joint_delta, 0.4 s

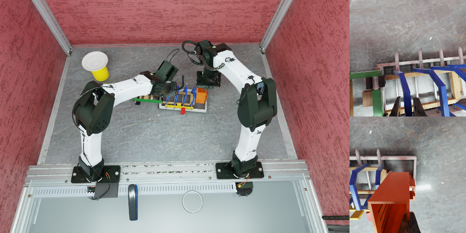R joints 21 105 92 -71 3 28, 345 -179 133, 9 -2 -100, -12 -99 0, 3. L joints -43 113 83 -29 -9 -30, 375 -11 85, 47 -23 -85, -22 -97 15, 15. Camera -195 -17 917, 46 -2 -89, -3 -100 0

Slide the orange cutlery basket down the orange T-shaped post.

R505508493513500507497 L500500500500500500499
